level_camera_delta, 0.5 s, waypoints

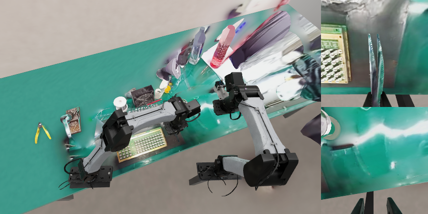R 288 718 369, -4 97 24, 98 0 18, 30. L 85 819 301, 3 100 -2, 93 -2 38, 11. Camera 895, 2 88 47, 100 -2 0

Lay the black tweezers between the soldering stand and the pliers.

R500500500500500500501 L311452542511501505489
